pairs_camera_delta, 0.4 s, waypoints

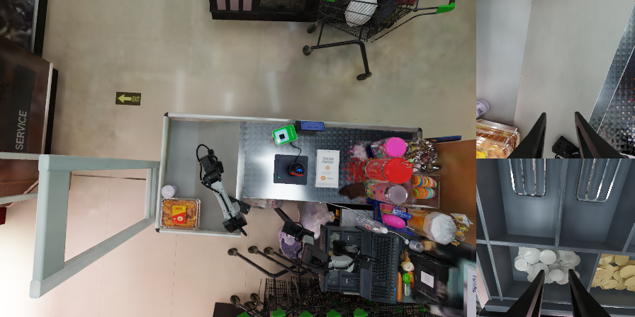R 617 544 1200, 15 3 99, 3 100 -4, 34. L -141 43 1166, -5 -20 98, 98 -20 1, 40. Camera 1308, 0 -4 -100

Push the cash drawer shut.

R: position x=-12 y=+9 z=-29 rotation rx=-0.1 ry=+0.2 rz=+2.0 grip=-7 | L: position x=+0 y=+0 z=+0 rotation rx=+0.0 ry=+0.1 rz=+0.1 grip=-1
